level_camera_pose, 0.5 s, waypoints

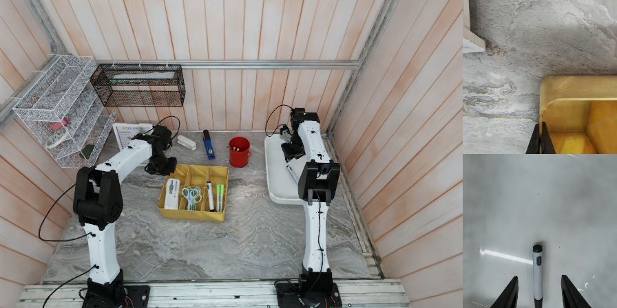R 261 798 633, 2 100 9, 94 -5 32, 45. L -266 804 559, 2 98 19, 100 -1 -8, 3. Camera 878, 0 77 64, 100 0 0
R565700408502600509594495532045 L433701390502598519600499492003

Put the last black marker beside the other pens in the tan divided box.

R566700406499600504594499534045 L433702388501598517600500492000
